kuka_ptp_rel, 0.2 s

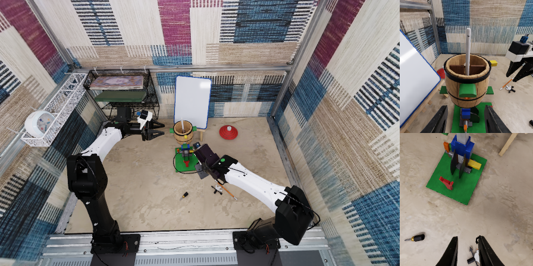R joints 43 82 64 -39 11 10, 291 -82 150, 50 22 -83, 49 -87 6, 22. L joints -3 115 96 -30 78 49, 443 114 250, 7 -99 -15, -100 -7 -1, 45. Camera -107 -65 902, 62 -1 -78, -2 -100 -1

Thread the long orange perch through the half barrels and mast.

R: PTP_REL {A1 -3.89, A2 3.93, A3 1.58, A4 -4.65, A5 -3.65, A6 -5.92}
R: GRIP(20.9)
L: GRIP(45.8)
